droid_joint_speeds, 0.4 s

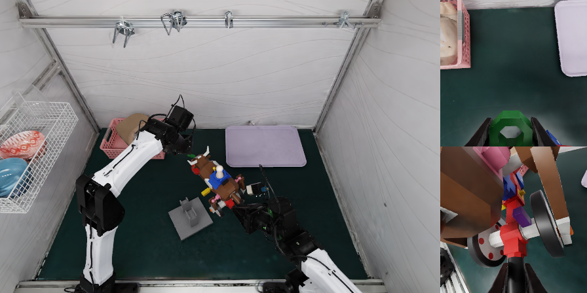R joints 31 41 21 -6 -20 19, 219 -123 171, 57 70 -42, 53 -71 -46, 19. L joints -29 120 121 -61 -12 -21, 457 78 210, 51 -6 -86, -7 -100 3, 39. Camera -125 -61 900, 65 -1 -76, -1 -100 0

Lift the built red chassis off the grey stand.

[-0.81, 0.30, -0.03, -0.08, -0.78, -0.71, 1.00, -0.13, 0.16, 0.07, 0.05, -0.12, -0.26, 1.00]
